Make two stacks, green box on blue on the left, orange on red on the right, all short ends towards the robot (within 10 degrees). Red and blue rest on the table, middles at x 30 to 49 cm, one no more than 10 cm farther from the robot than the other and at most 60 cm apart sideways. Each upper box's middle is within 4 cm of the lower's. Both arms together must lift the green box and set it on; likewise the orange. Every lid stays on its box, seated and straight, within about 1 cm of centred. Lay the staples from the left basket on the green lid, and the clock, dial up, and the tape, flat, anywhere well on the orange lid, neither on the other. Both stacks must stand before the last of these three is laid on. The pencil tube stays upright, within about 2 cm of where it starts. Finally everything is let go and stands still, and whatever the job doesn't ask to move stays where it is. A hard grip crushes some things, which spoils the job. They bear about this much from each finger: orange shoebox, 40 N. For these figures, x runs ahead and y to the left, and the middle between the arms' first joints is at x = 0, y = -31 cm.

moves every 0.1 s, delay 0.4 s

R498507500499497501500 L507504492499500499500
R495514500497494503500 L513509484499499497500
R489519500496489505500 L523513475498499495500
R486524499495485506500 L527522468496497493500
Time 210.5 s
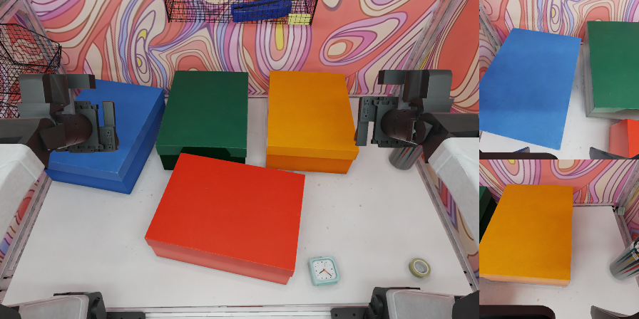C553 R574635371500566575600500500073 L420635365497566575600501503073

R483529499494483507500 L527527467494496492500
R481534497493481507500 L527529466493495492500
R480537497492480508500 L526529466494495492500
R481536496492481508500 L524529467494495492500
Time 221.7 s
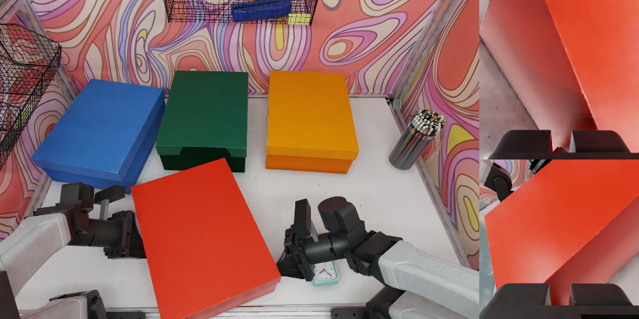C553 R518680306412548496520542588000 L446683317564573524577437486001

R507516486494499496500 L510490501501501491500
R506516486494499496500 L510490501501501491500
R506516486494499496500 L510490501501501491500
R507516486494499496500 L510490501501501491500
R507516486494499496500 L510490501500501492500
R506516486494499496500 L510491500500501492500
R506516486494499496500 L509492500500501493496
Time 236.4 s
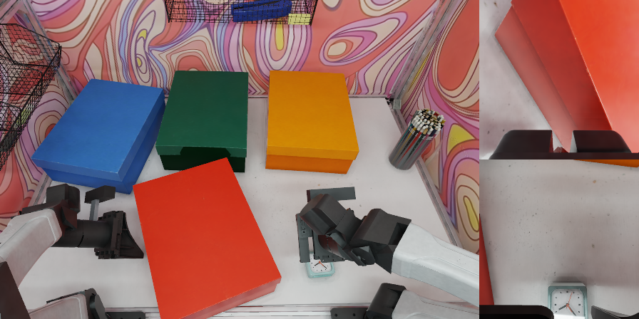C553 R545676318494587549599502510074 L442681317565571526576437483000

R504502499
R504502499
R504502499
R504502499
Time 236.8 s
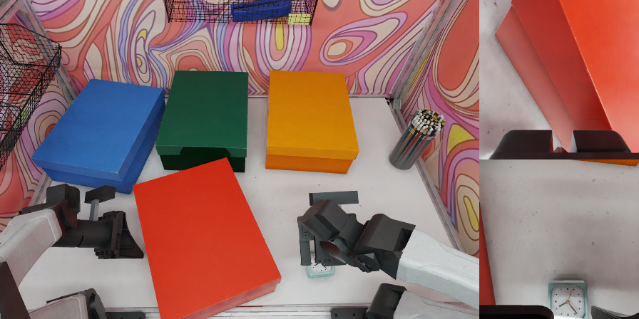C553 R545676317493586550600503509074 L442681317565571526576437483000

R505502499
R504501499
R502500499
hold
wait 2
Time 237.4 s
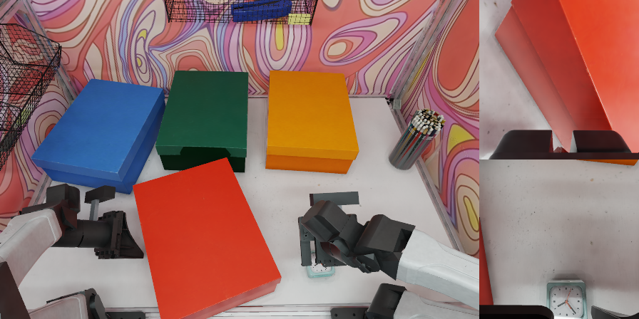C553 R545676317494586551600502508074 L442681317565571526576437483000

hold
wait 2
R503506498498499499500
R505511495497497498500
R504517496497496498500
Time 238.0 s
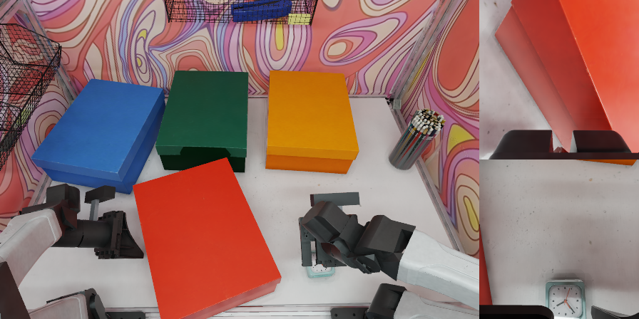C553 R546676317495586551600501508074 L442681317565571526576437483000

R500520499497494500500
R498521500497495500500
R500522499497496499500
R500521498497497499500
R500519499498498500500
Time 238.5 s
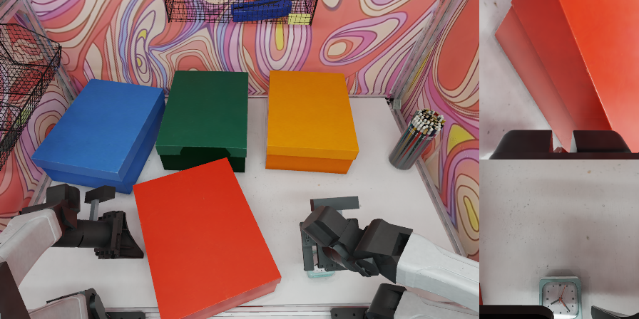C553 R547682316495587550599500511074 L442681317565571526576437483000

R500515500
R500510499
R499507500
R496499505500500502500
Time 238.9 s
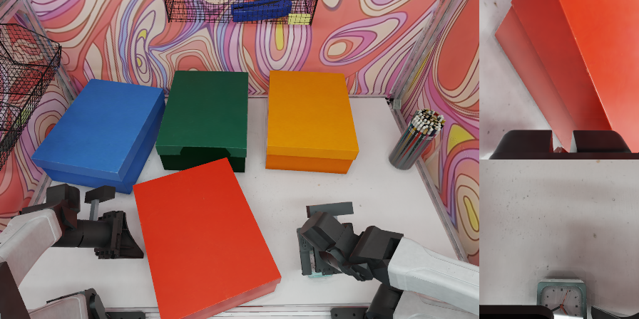C553 R547688315494587549599499512074 L442681317565571526576437483000

R493493508502501503500
R494493508502501503484
R493493508502500503484
R493493507502500502500
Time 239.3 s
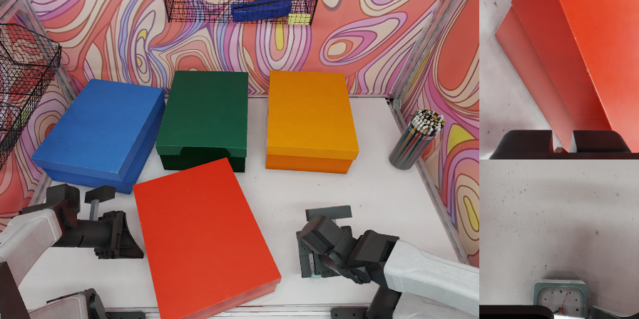C553 R547690315495587549599499513074 L442681317565571526576437483000

R494493507502500502500
R494493507502500502500
R494493508502501502500
R494493508502501503486
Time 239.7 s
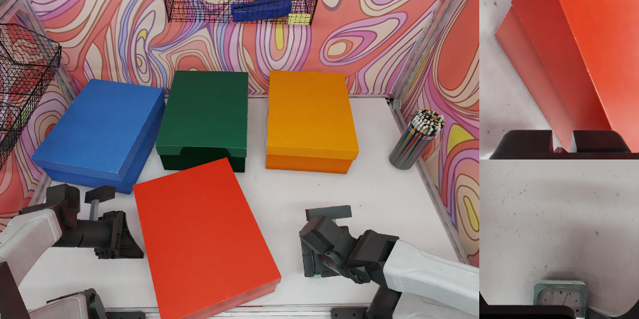C553 R547690315495587549599499512060 L442681317565571526576437483000

R494493508502500502486
R494493507502500502487
R493493507502500503488
R493493507502500503488
R494493507502500502490
R494493507502500502490
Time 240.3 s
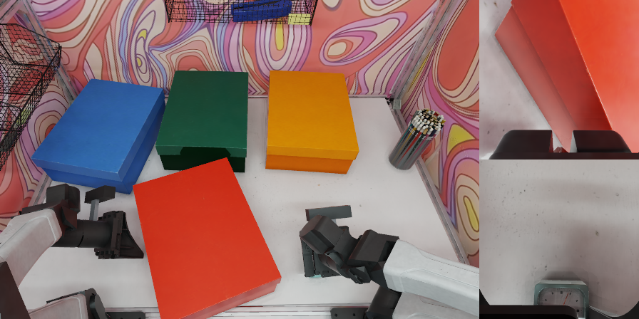C553 R547690315495587549599499512059 L442681317565571526576437483000

R493493507502500503490
R494493508502501503490
R494493507502500502490
R493493507502500502490
R493493507502500503490
R494493508502501503490
R494493508502501502490
R493493507502500502490
R494493507502500502490
R494493508502501502490
R494493508502501502490
R494493508502500502490
R494493508502500502490
R494493507502500502490
R493493507502500503490
R493493508502500503490
R494493507502500502490
R494493507502500502490
R494493507502500502490
R494493508502501503490
R494493508502501503490
R494493507502500502490
R494493507
R494493507502500502490
R494493507
R494493507
R490485509503500504490
R486477511504499505490
R486465514503500504490
R489457515501500502490
R486453530500502500490
R482454544498503498490
R480456553496502497490
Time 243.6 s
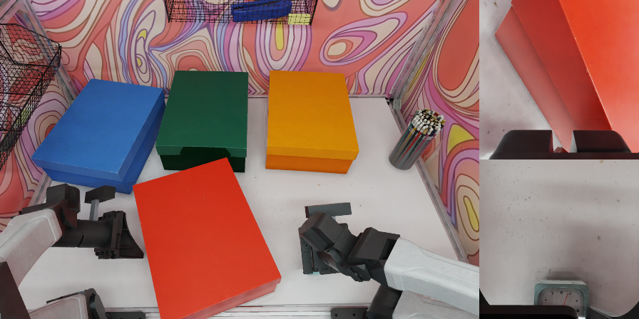C553 R545685317493586550599501512059 L442681317565571526576437483000

R481458555496501498490
R484465549496499499490
R486471542497498500490
R488476537497498500490
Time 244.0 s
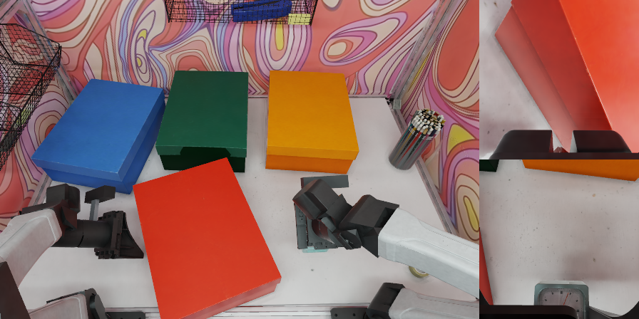C553 R541671330499587549600498506059 L442681317565571526576437483000

R491483526497498500490
R492484529
R493484532497499501490
R492482540
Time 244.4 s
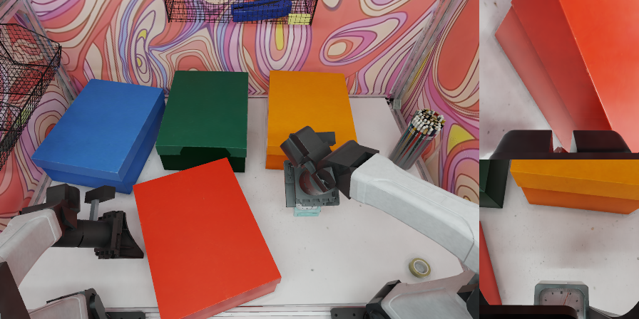C553 R537661345503589546600495504059 L442681317565571526576437483000

R493486530498499501490
R493487530
R494488533
R494486543498499501490
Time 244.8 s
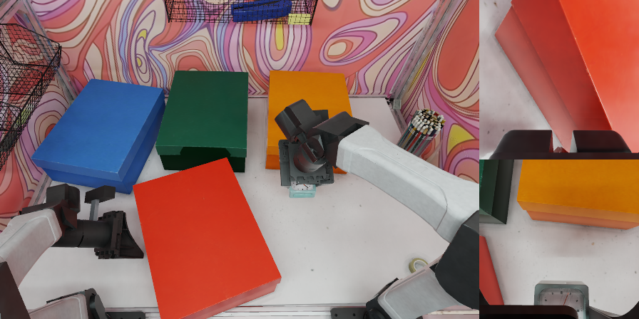C553 R534655357504590544600495502059 L442681317565571526576437483000

R496490531
R496492532
R496492534499499502490
R496492544
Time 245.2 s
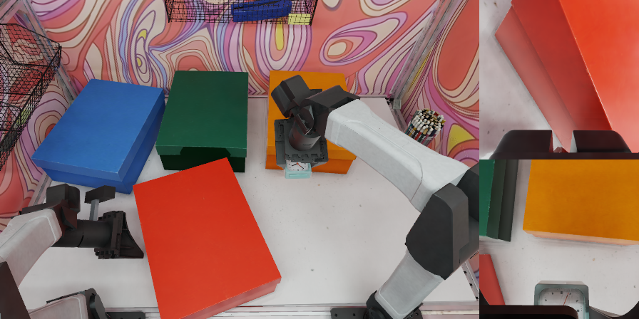C553 R533652366505591542600494502059 L442681317565571526576437483000

R498495533
R499498532
R499498535499498502490
R499498545500498503490
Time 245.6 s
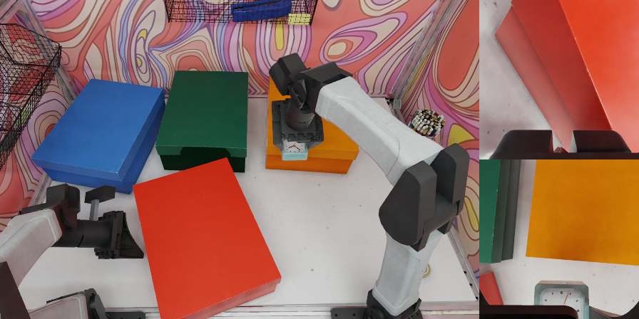C553 R531649377505590542600494501059 L442681317565571526576437483000

R501501532500498503490
R502505532502498503490
R502505535503497504490
R502506542505497505490
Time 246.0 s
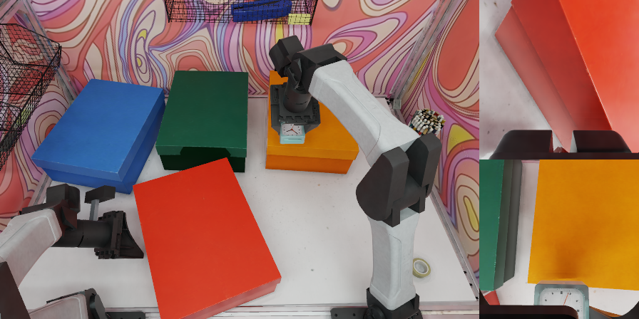C553 R531647389504591542600495500059 L442681317565571526576437483000

R505508531503498504490
R507504521503498504490
R507495516506497505490
R504499513506497504490
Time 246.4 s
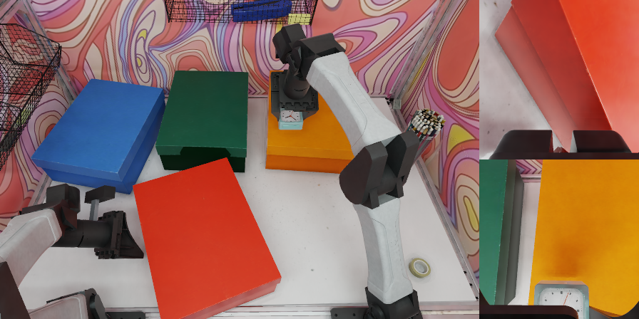C553 R532648402501588548600499500059 L442681317565571526576437483000

R505507501501497502490
R504506496
R502501496501498502490
R502495496502498502490
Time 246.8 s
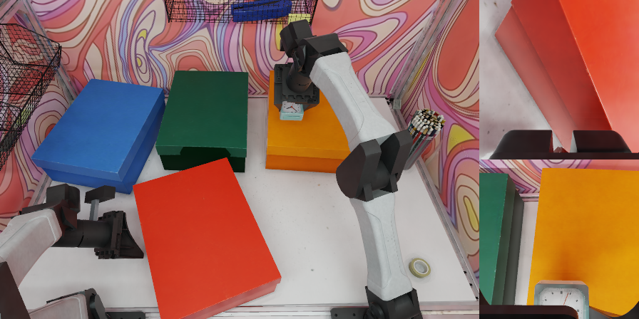C553 R533652409499586552600501500059 L442681317565571526576437483000

R502489497503498502490
R502486498503498502490
R502485498503499502490
R502486498502499502490
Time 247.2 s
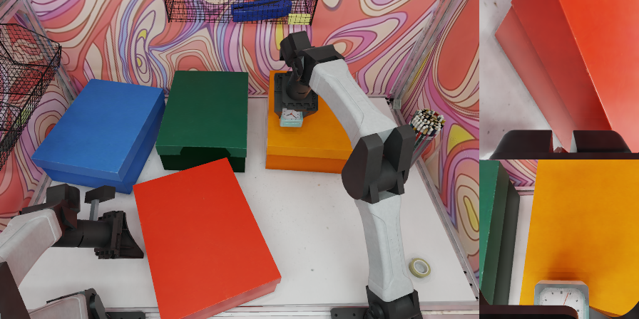C553 R534657408499586550600500501059 L442681317565571526576437483000

R502486498502499502490
R501486499502499503514
R501486499502499503505
R501486499503499503500
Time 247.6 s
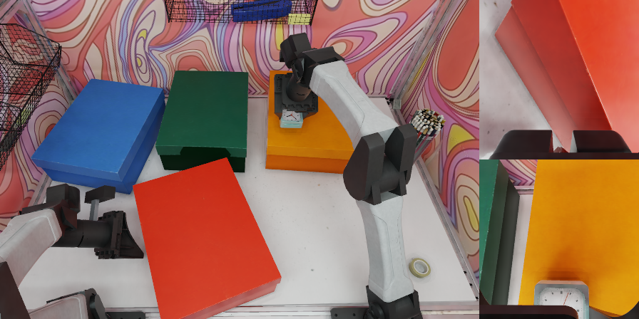C553 R534657408499586550600500501059 L442681317565571526576437483000

R502486499503499502493
R502487498502499502500
R502488498
R502489498
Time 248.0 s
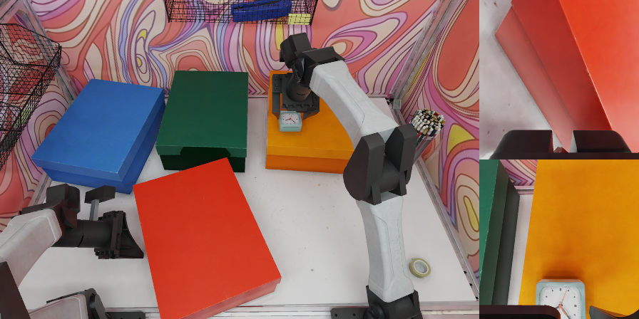C553 R534656408499586551600501501061 L442681317565571526576437483000

R501489498502499502500
R502492498501499502512
R503495498500499502512
R503498499499499501505
R504501499
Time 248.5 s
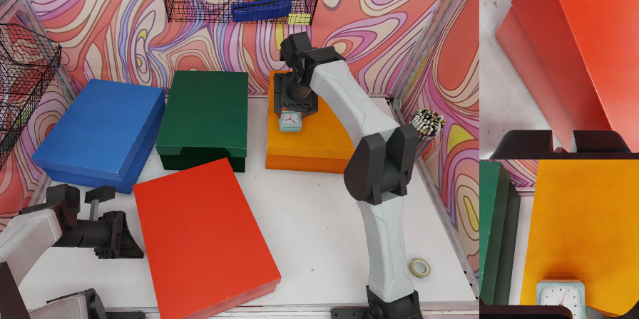C553 R534656408499586551600501501065 L442681317565571526576437483000

R504503500499500501500
R504503499
R504503499
R504503499
